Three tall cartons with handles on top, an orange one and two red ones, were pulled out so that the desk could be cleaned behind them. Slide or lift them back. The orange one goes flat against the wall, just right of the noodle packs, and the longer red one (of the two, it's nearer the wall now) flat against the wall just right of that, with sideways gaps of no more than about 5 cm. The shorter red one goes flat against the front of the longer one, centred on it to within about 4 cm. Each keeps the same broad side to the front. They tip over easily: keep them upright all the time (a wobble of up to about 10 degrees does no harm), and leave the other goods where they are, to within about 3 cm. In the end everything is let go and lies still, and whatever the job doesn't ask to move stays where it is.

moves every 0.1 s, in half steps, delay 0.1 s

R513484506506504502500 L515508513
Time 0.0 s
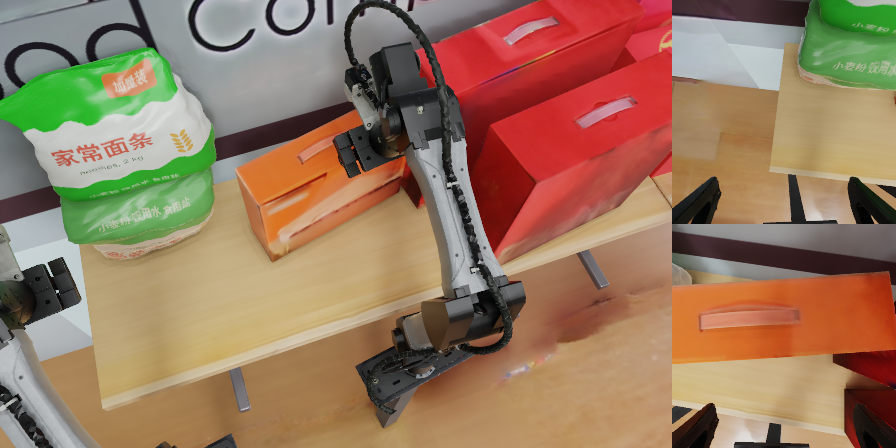C563 R518690384475588539588505546094 L401686321480587545590498544093

R528470511511510505500 L530514524502500501500
R547450512519516508500 L554524535503500503500
R555432510526518510500 L562524535507496504500
R553428503528516512500 L561518535511492505500
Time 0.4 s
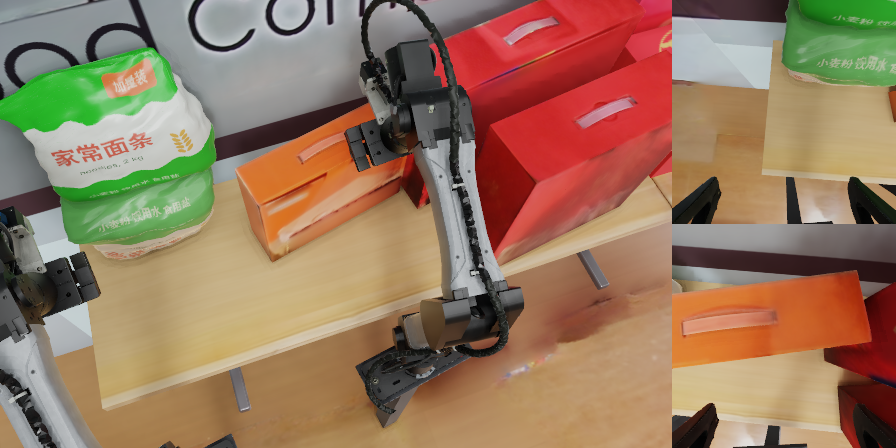C563 R524687386477586545592504539094 L408690326482587545592498540093

R555430498528516512500 L557516532515488507500
R556436496526516510500 L557518532515486507500
R554442495524514509500 L556518529515486507500
R557444492524514509500 L555518527516486509500
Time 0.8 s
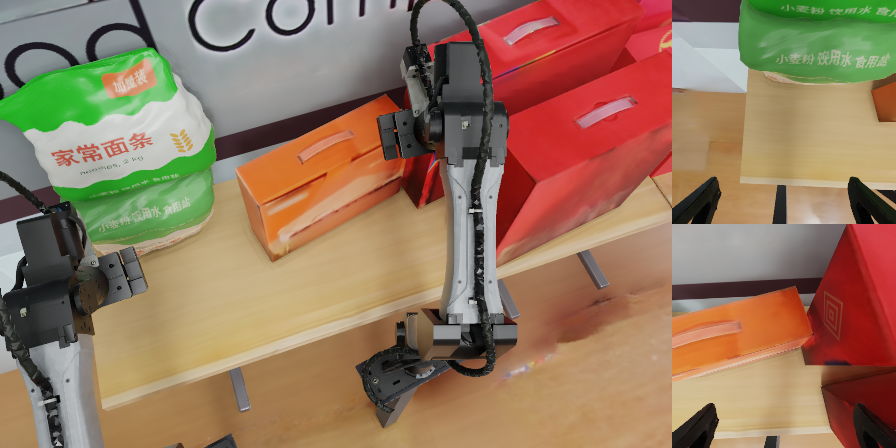C563 R537677386482578560597503524094 L423696332481585549593499537093

R558444488525514507500 L555518525516484509500
R557448486525512507500 L554518522517484507500
R555448483525510506500 L554516522519484508500
R556450481525510506500 L552520520519484508500
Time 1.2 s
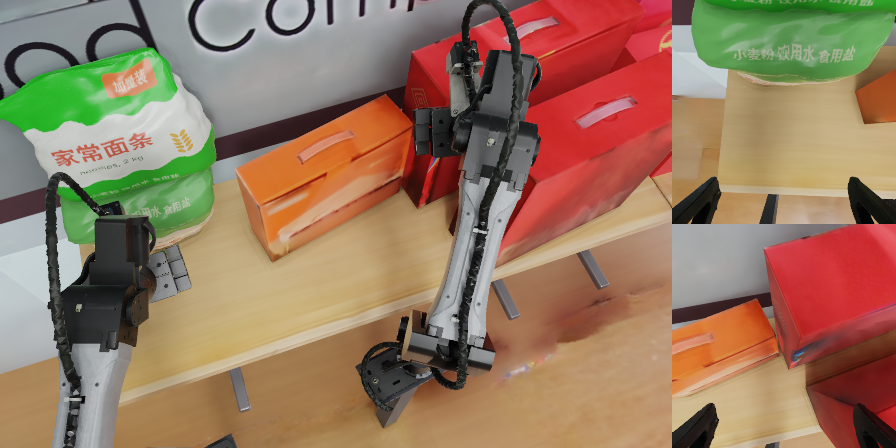C563 R549671384489572569599504512094 L434700336479583552593500537093

R553454483525508506500 L553518518519484508500
R552458480524506503500 L552520520521484508500
R554460479524504503500 L552522522521482508500
R550460479525504501500 L551528524519482508500
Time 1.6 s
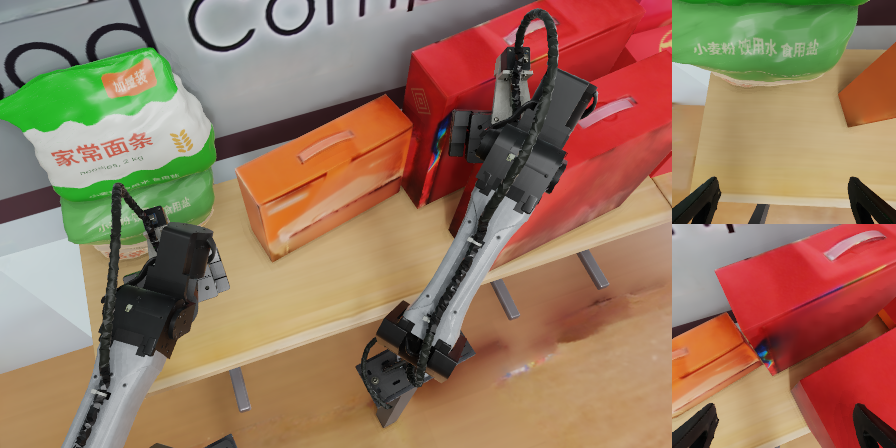C563 R562666380498564577600505498094 L446705338477578558593500537093

R551466478524502503500 L551534526516482509500
R550474479522502502500 L550536528518484510500
R550476479520500502500 L548536527519484508500
R550480479520500502500 L548538529519484508500
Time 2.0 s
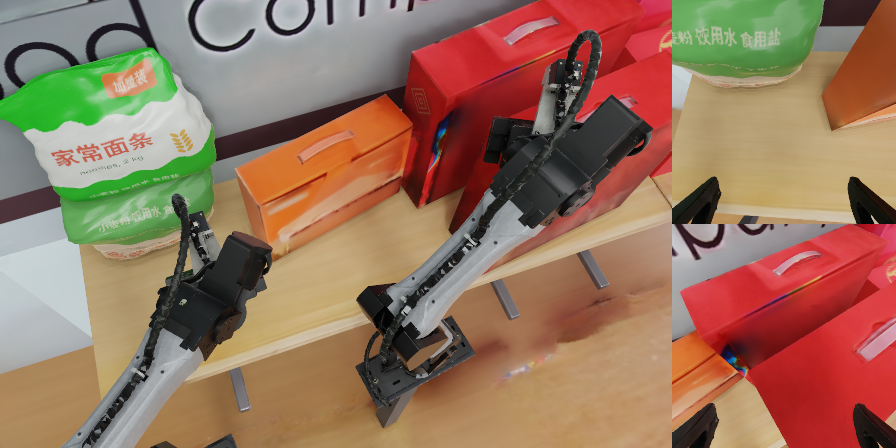C563 R575662375508556582599505487094 L458712341473574562592501538093

R552486478520498504500 L549538531519484508500
R552490478520498504500 L547538533519486508500
R552496478520498504500 L546542535519486508500
R552502478518498501500 L544544536519486508500
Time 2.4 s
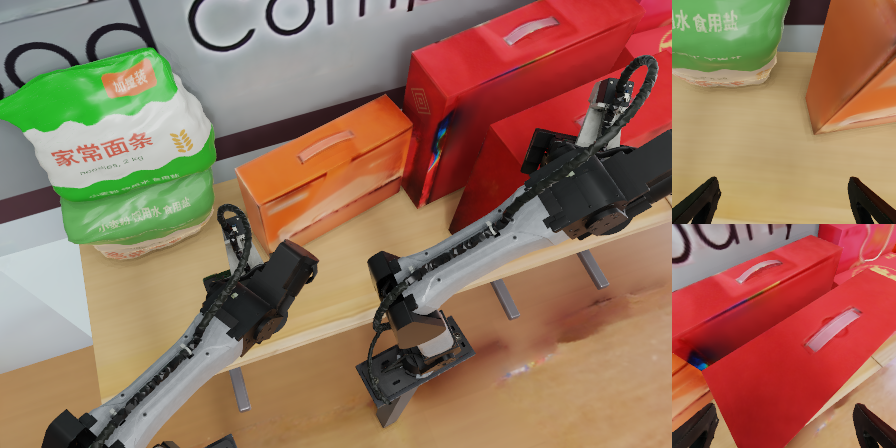C563 R588661370514551585598507479094 L469719346470570565591501541093

R548504479518496501500 L544542536519488508500
R552516480518494501500 L543544538519488508500
R558526480516492501500 L544542542521490508500
R556532481516492501500 L543538544521490506500
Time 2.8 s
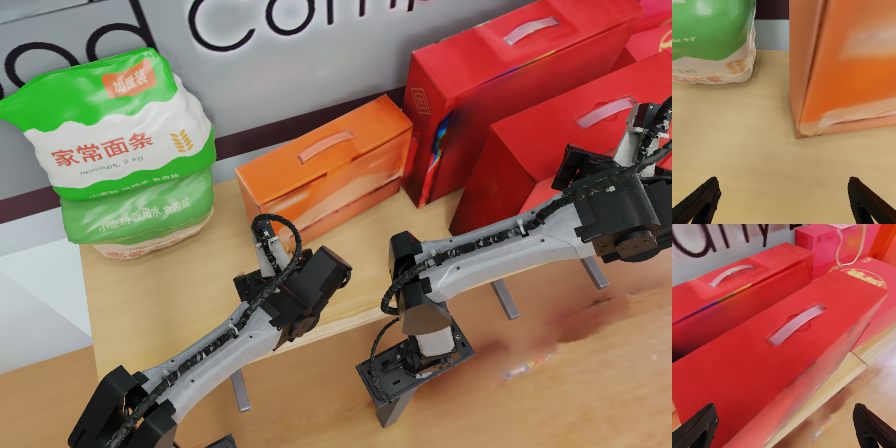C563 R599664364518546587597509475094 L477728351466565568590502543093

R553538484515490500500 L546534547523490507500
R548546487515488498500 L551528553524490505500
R543548488513486498500 L548524554524490505500
R541556489511484497500 L548528554523490507500
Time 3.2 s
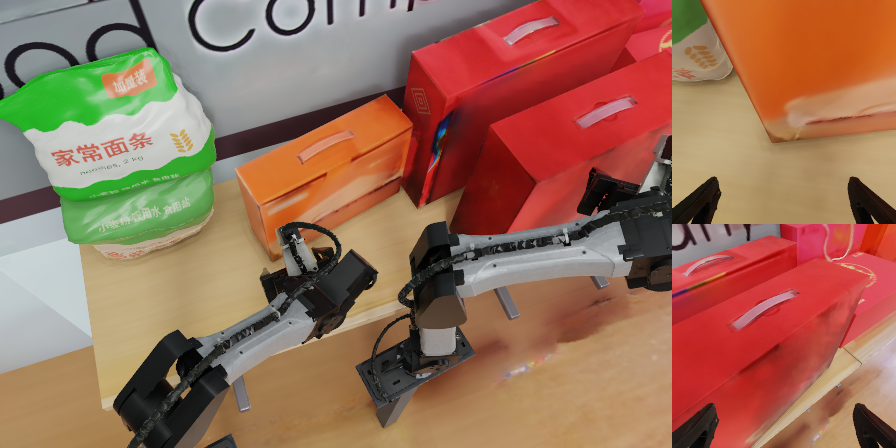C563 R609672360517543589597510476094 L486738358463560571589501545093

R536560492511484497500 L547530554524490509500
R531564495511482499500 L545530551522492509500
R524568497511482499500 L545530551524492511500
R521570500511482499500 L547526554523490513500
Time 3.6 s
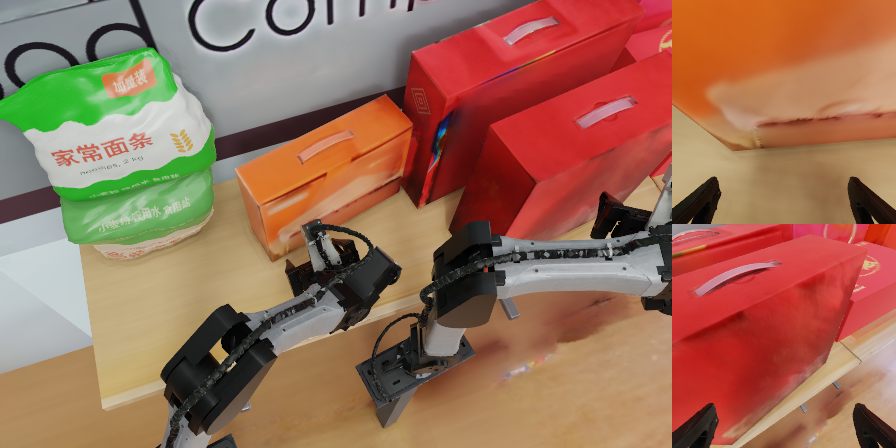C563 R617683357512543590598510482094 L495745366460553575588499547093

R516572503511482499500 L547524554525490514500
R513572506511482499500 L540518547523492515500
R513576506511482499500 L531512536520492516500
R508574507511482499500 L526506533518492516500
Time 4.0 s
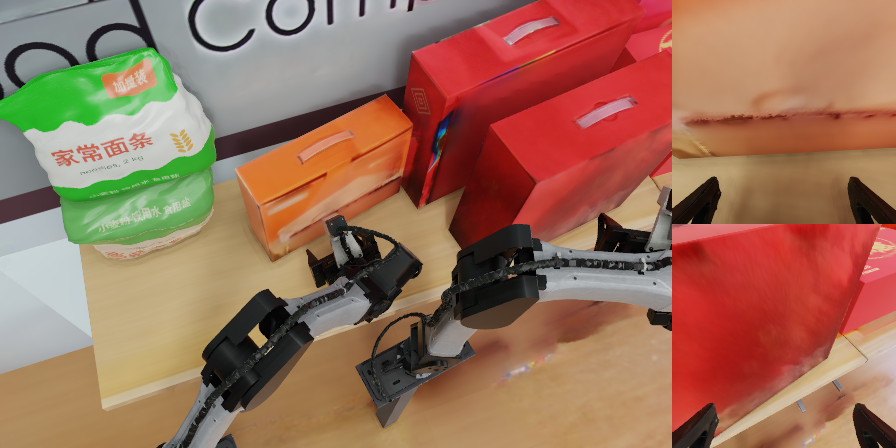C563 R620696357505543590599509490094 L503751374457544579587497549093

R505576510511482499500 L515500521512494514500
R502578513511482499500 L502500507506496514500
R499574516510484501500 L492498498502496513500
R498576520510484501500 L492500498500496513500
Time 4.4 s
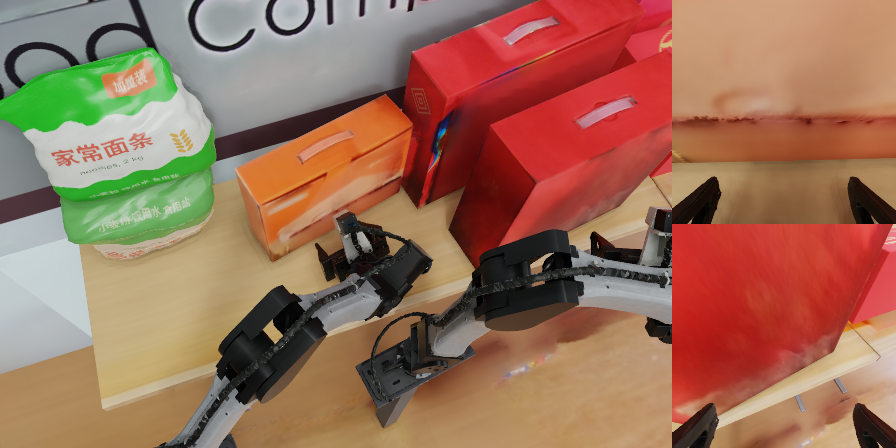C563 R623710357498543590600507498094 L507752378455539580586495550093

R495578524510482501500 L494500498500498513500
R493578525510484501500 L495502496500498513500
R490580526511484503500 L493506496498498512500
R488580528511484503500 L495506496498498508500
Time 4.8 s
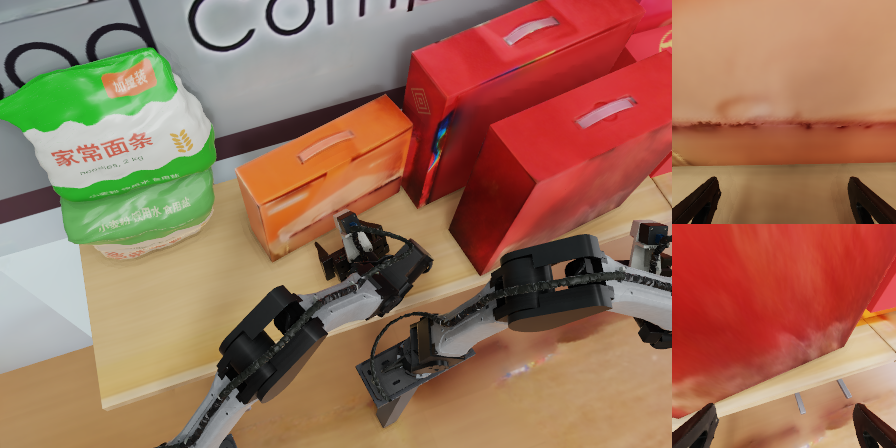C563 R623724359492542590600506507093 L506751378453537580586497551093

R488576528512486502500 L497502497
R485576529511486503500
R485566529511488503500
R485558529511490503500
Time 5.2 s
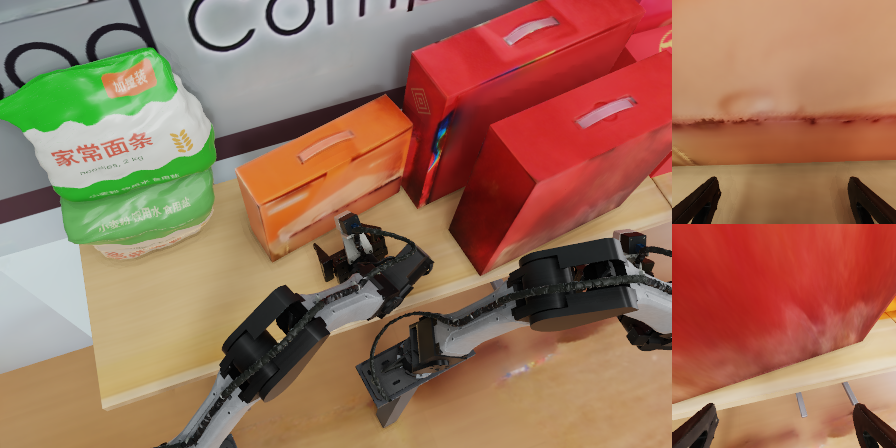C563 R623737362485541590599504514094 L506752377452536580586501552093

R484548525513492506500
R485530521512494508500
R486524519512496510500
R484518518511498512500
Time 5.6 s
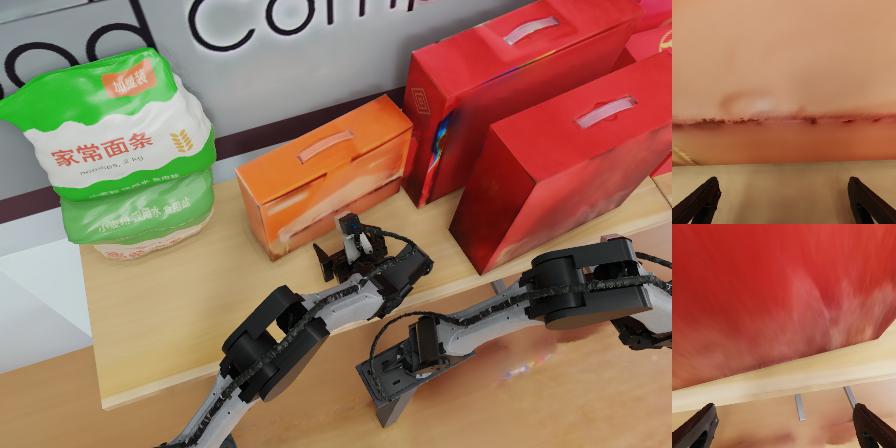C563 R623746364482541589598501519094 L506752377452536580586501552093

R482516518511498512500
R480516517511498514500
R481516515511498514500
R481516515510498516500
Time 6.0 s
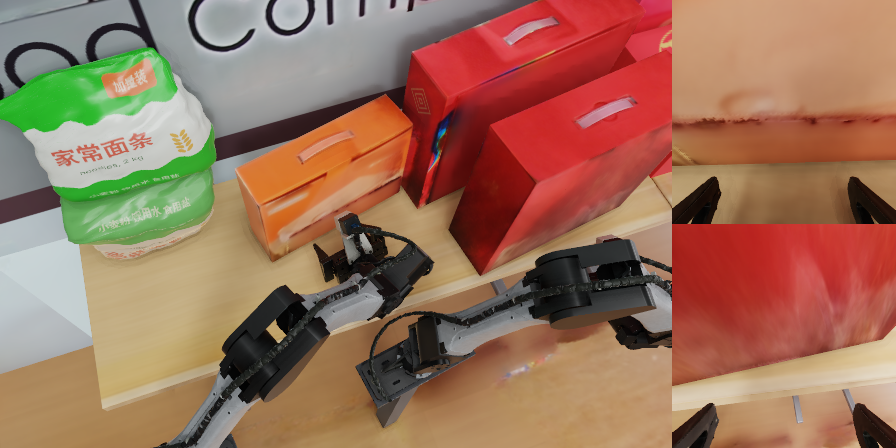C563 R623749365481540590598499521093 L506752377452536580586500552093

R479516515510498516500
R479512515510498516500
R480504513508500515500
R480498511508500515500
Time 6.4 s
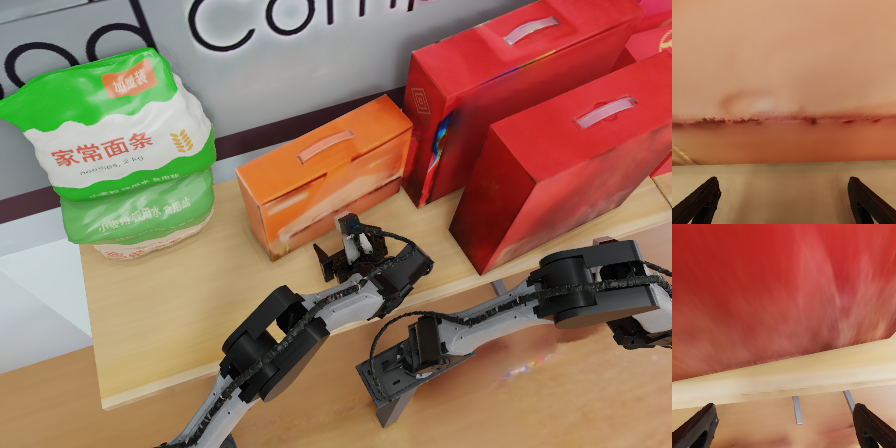C563 R623751366480540590597498522093 L506752377452536580586500552093

R480496511507502517500
R481496509507502517500
R481496509507502517500
R483494507507500517500
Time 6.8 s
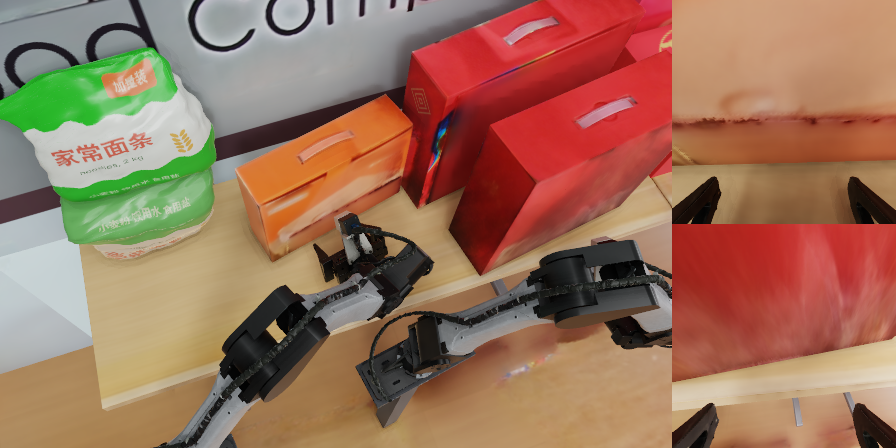C563 R622752367480539590597498523093 L506752377452536580586500552093

R486496504504500514500
R491498503503500511500
R498496501
hold
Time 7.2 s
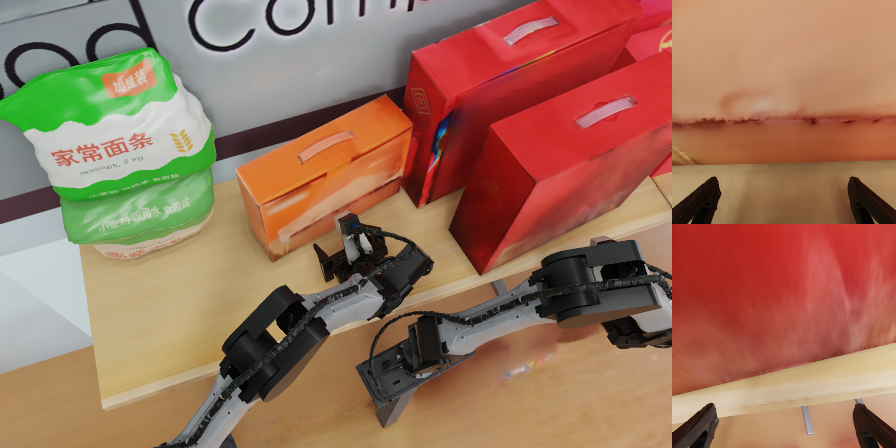C563 R620751368478535591597504522093 L506752377452536580586500552093

hold
hold
hold
hold
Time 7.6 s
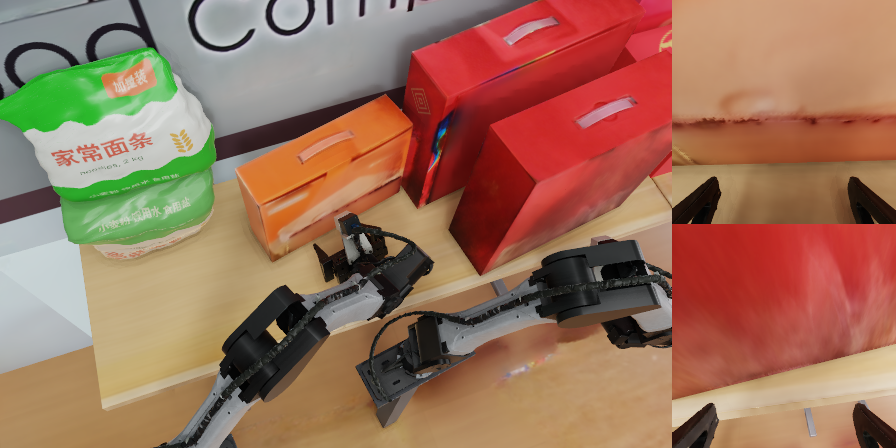C563 R620751368477534591597505522093 L506752377452536580586500552093

hold
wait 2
R493502510 L494500513
R485500523 L487500523
R470500543 L473496542502500499500
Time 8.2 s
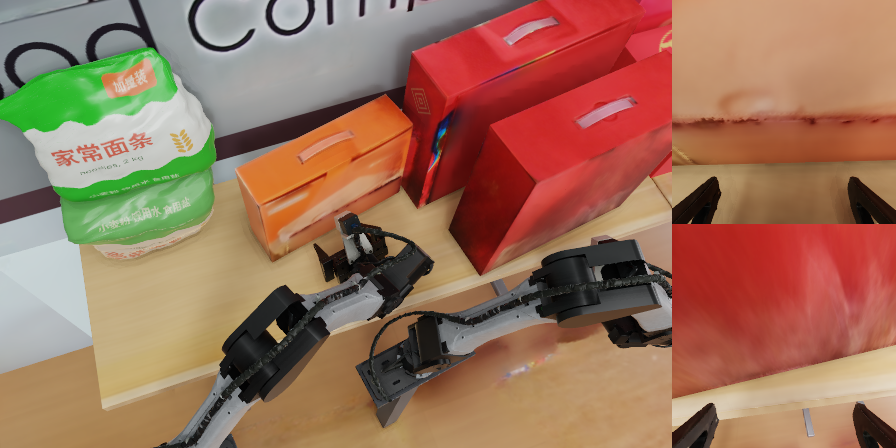C563 R620751368477535591597504523093 L506752378452536580586499552093

R461492559 L456494558502498499500
R462476566505502497500 L441488566504504499500
R470468566511502497500 L435486564504512499500
R465472562520494502500 L439492563503526503500
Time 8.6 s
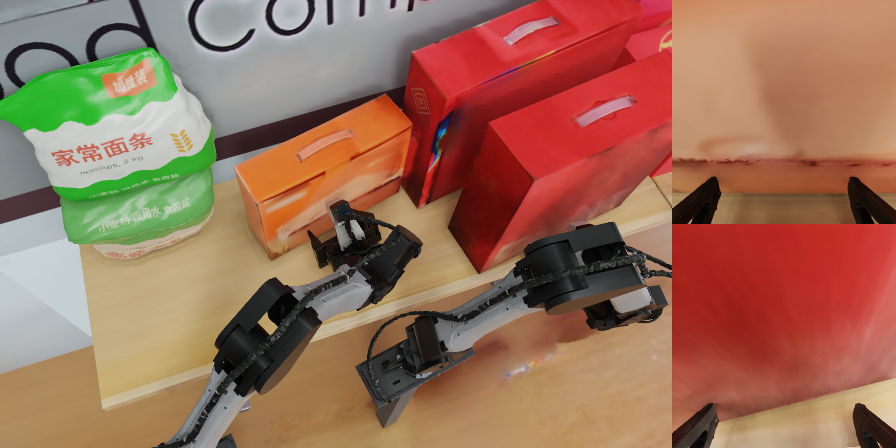C563 R611753376474536590597507525093 L502750385454535581586496551093

R451478567527484506500 L433494578505534504500
R447476566531480507500 L433494591505528504500
R442478560530480511500 L442492595506520502500
R450478548525484507500 L444492588503510503500
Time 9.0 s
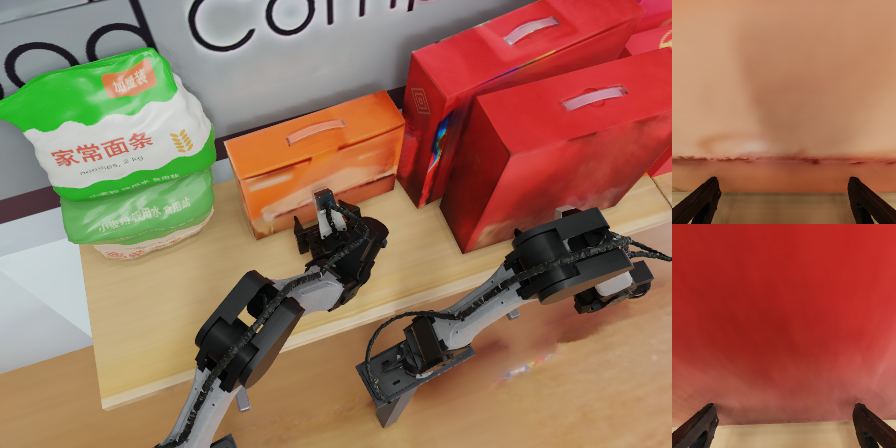C563 R605751385468529590595506532093 L495751393465536587593498538093

R454476543518486501500 L447498578503504503500
R456478543513486498500 L448504568
R455480547510486495500 L449508560
R457480554509488492500 L449506552506496502500
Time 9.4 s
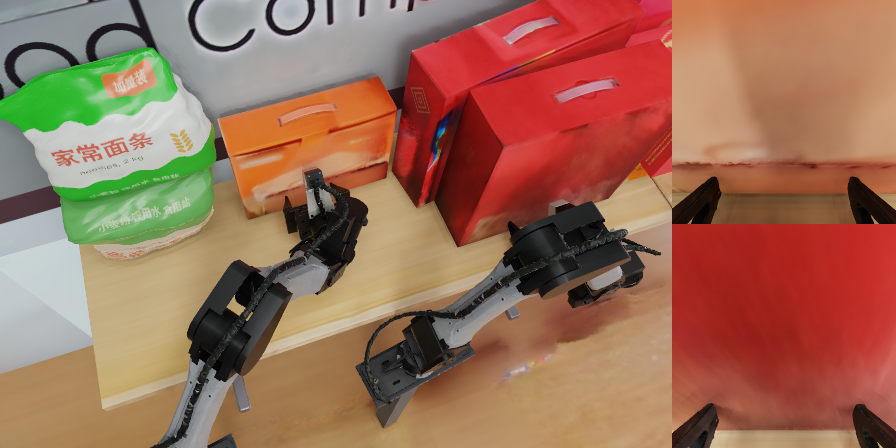C563 R603751389465524591594504535093 L491750402469536588594499533093

R458480558507488492500 L446504547506494500500
R461484559506490493500 L445496544509490498500
R466486559504492495500 L441492543511488497500
R466488557503494497500 L439484544514486496500
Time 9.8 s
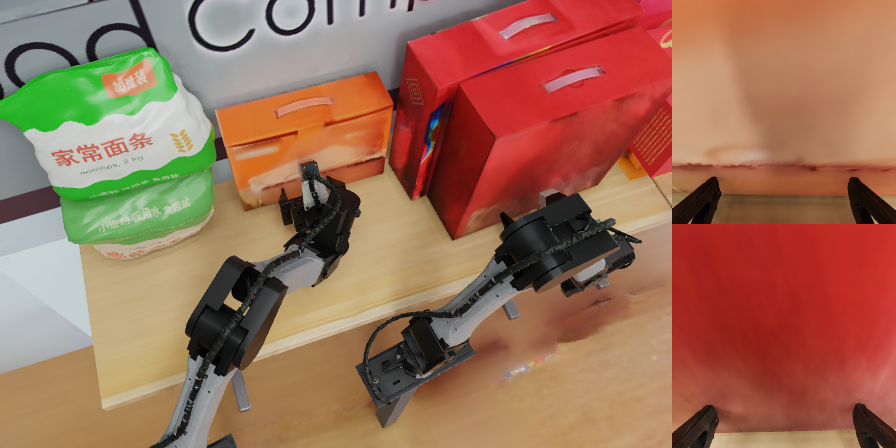C563 R599751396463523590593501538093 L489749406470536589595499532093

R468492557501496496500 L438478546516486494500
R470492558501496496500 L442480539516486496500
R471492560502496494500 L441480537516486496500
R472490565502496494500 L442480535516486496500
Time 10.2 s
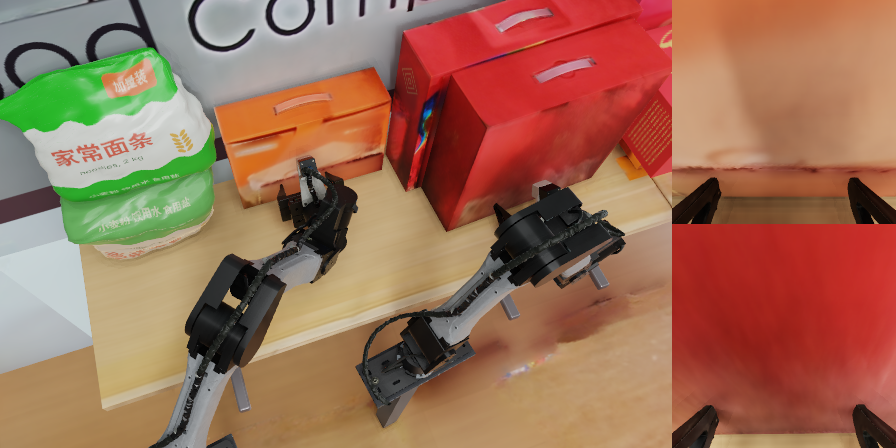C563 R597751400462522590592503538093 L489749407471535589595498532093

R474488565502498492500 L442480535516486496500
R476486566505498491500 L442480533516484496500
R477486564505498489500 L442480533516484496500
R475484557507496490500 L442480533516484496500
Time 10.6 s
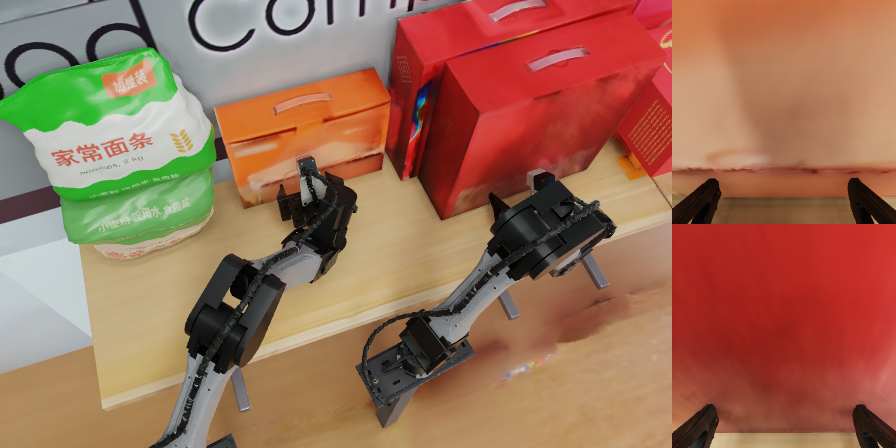C563 R595751406462523590593504538093 L489749407471536589595498532093

R472482550507494490500 L442480533516484496500
R469480547507492490500 L442480533516484496500
R465478548509490490500 L442480533516484496500
R460478549509488490500 L442480533516484496500
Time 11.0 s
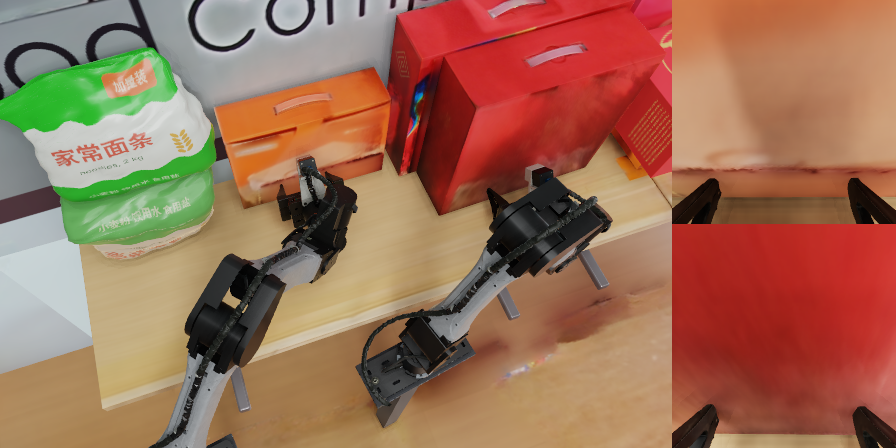C563 R594751408463522590593505537093 L489749407471536589595498532093

R456476549512486489500 L442480533516484496500
R456476549512484489500 L442480533516484496500
R451476552512482489500 L442480533516484496500
R445474552512480489500 L442480533516484496500
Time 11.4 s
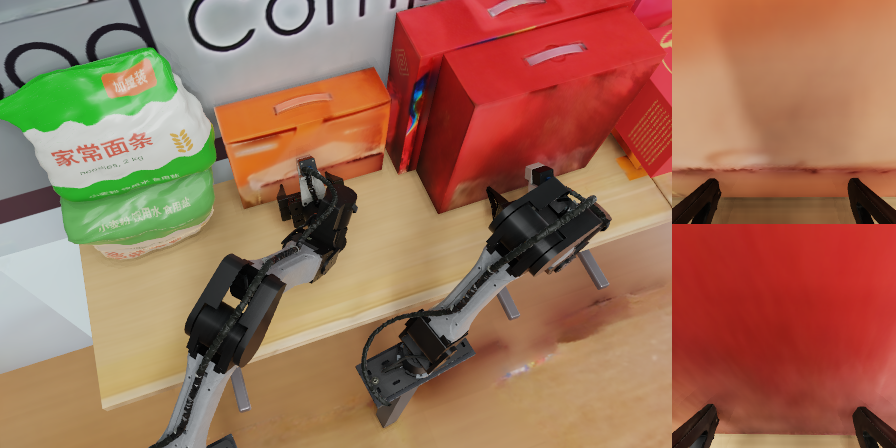C563 R594751408463522590593506537093 L489749407471536589595498532093

R445474552512480489500 L442480533516484496500
R445474552514480489500 L442480533516484496500
R445474552514480489500 L442480533516484496500
R445474550514480488500 L442480533516484496500
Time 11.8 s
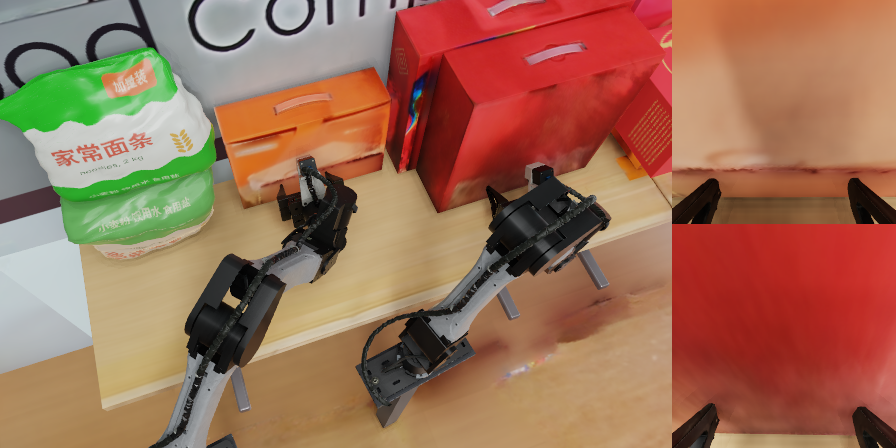C563 R594750409463522590593507537093 L489749407471536589595498532093

R445476550512480487500 L442480533516484496500
R445476550512480487500 L442480533516484496500
R445476550512480487500 L442480533516484496500
R445476550512480487500 L442480533516484496500
R445476550512480487500 L442480533516484496500
R458480535510484488500 L456484520511488497500
R473484521507488492500 L472488510509492498500
R486478498504492495500 L486480485504494499500
R500474473501494496500 L501474463501496498500
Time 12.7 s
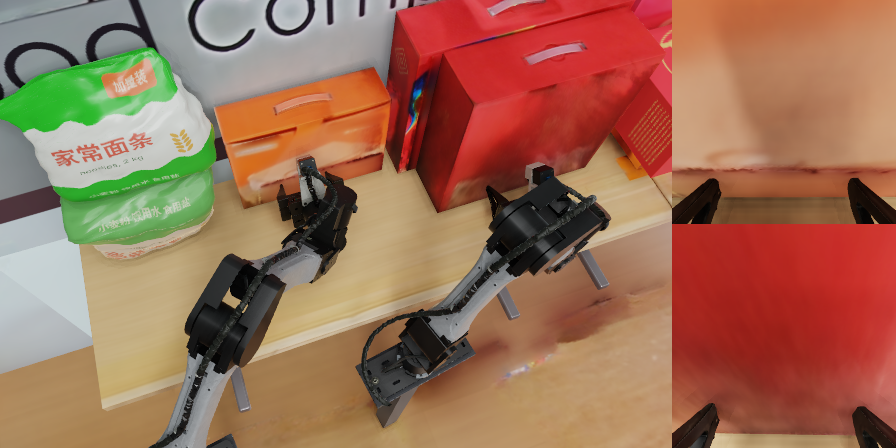C563 R594750409462522590593507537093 L489749407471535589595498532093

R508472461499496498500 L509470450498498499500
R519448437499498498500 L520444435497498497500
R532426422498502493500 L529426425495500496500
R533402418495500490500 L522410419493498496500
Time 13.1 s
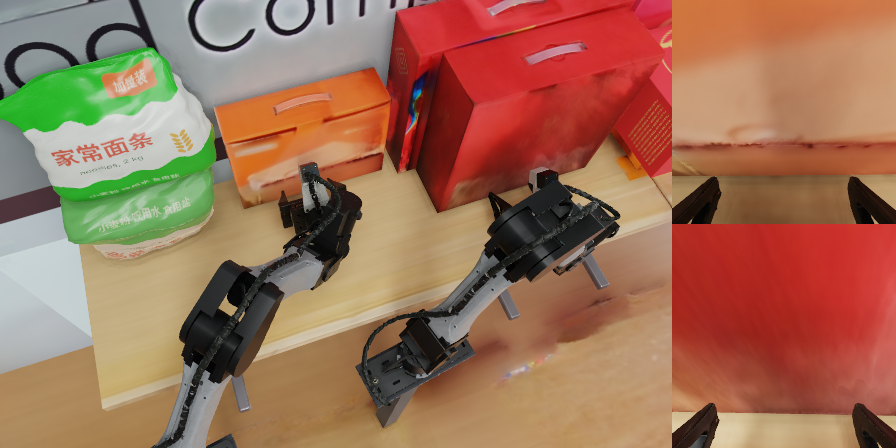C563 R595748403461525589592511538093 L491745401472538588595498531093

R520392420493498489500 L513404422489494497500
R499404433492494493500 L499420435488492498500
R484422441488494498500 L493438446485492500500
R479454460489496501500 L487466467489492501500
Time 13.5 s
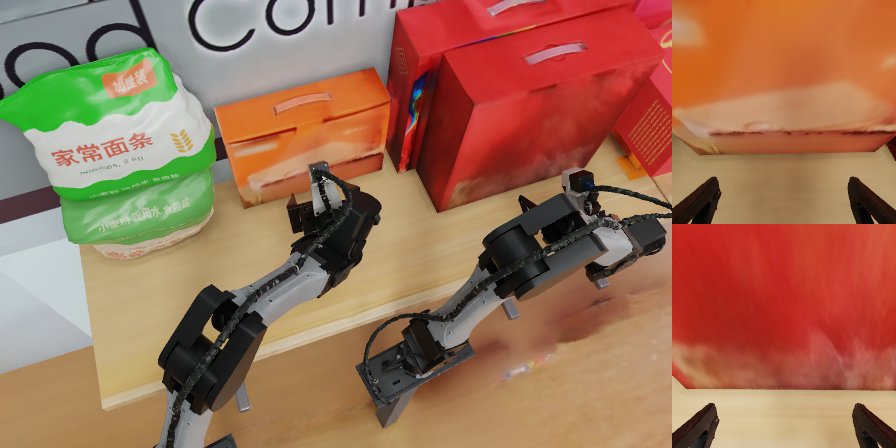C563 R604733392464528589593506536093 L497729390475542587595496530093

R481476473492496500500 L485484479493494502500
R484488483495498496500 L484494489497494503500
R495490488496500493500 L487494494
R502490492497502491500 L489488497
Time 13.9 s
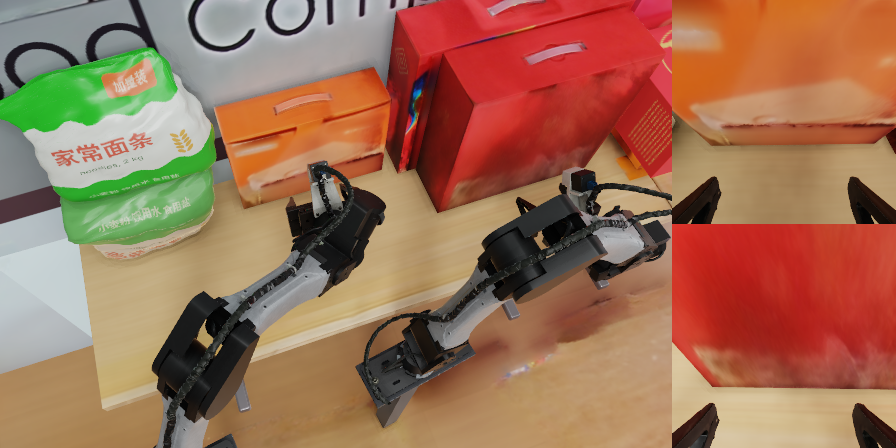C563 R600729389460529587592511539093 L496728387473546585595498531093

R504490493499502489500 L490486497
R506490493498502491500 L492486498
R503496497500500494500 L494486498
L496490499
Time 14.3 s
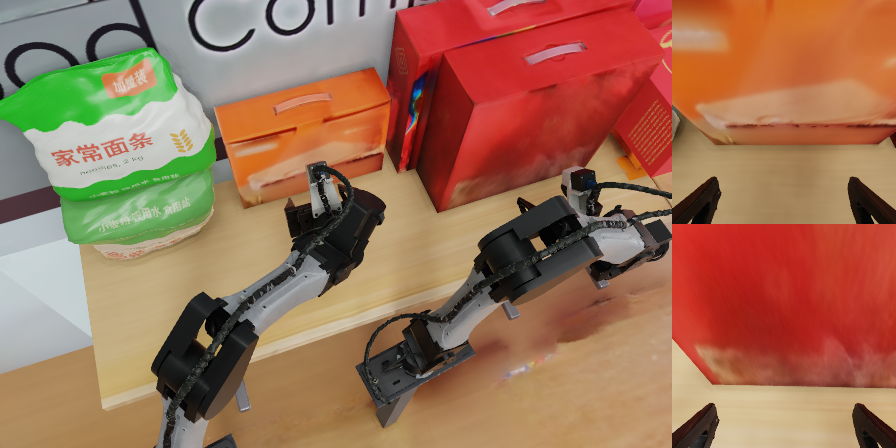C563 R601728389462531587592508538093 L495727387472545584595499532093

L498496499
hold
L500504500
L500504500
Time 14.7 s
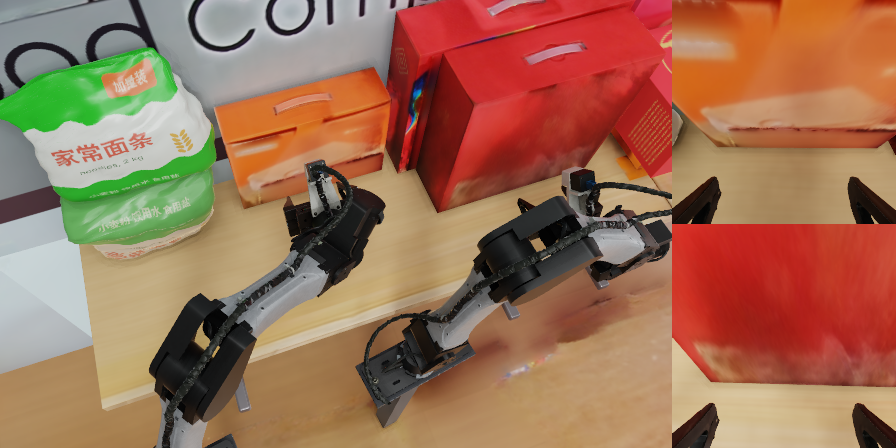C563 R601728388462532587592507538093 L495726387471545585594498533093

L500504500
L500504500
L500504500
L500504500
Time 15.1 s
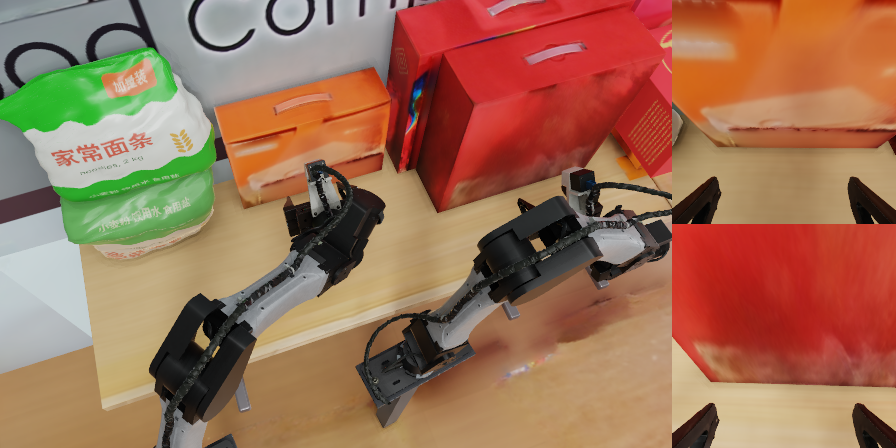C563 R601728388462532587592507538093 L495726387471545585594498533093

L500504500
L500504500
L500504500
L500504500
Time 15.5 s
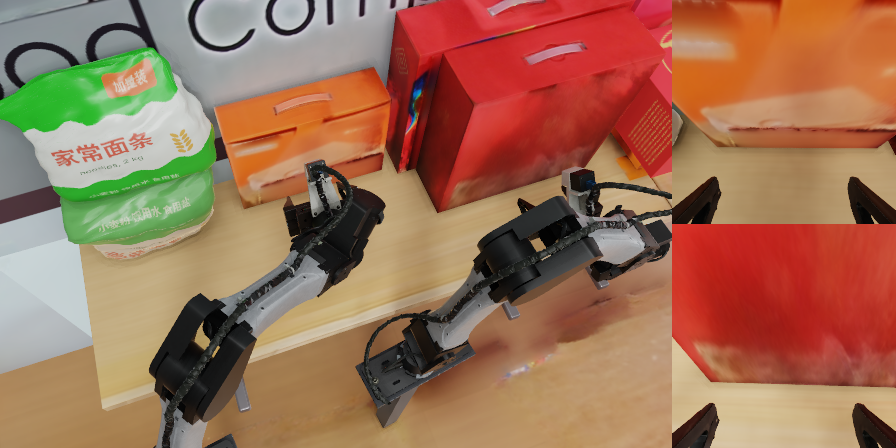C563 R601728388462532587592506538093 L495726387471545585594498533093

hold
hold
hold
hold
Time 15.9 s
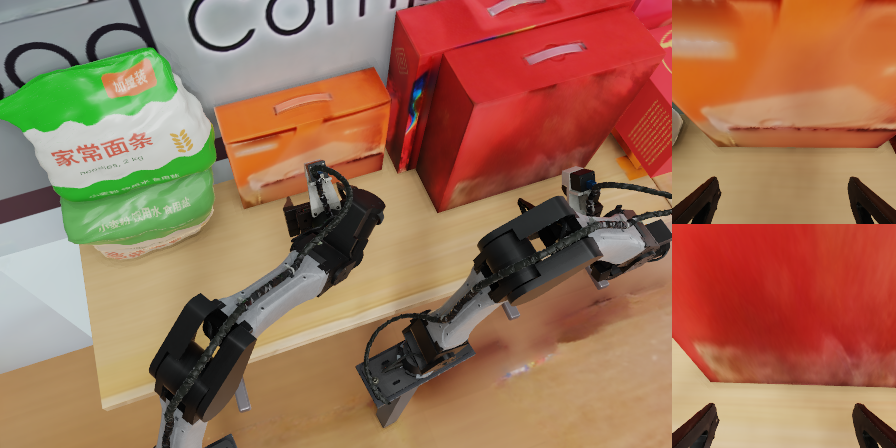C563 R601728388462532587592506538093 L495726387471545585594498533093

hold
hold
hold
hold
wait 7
done
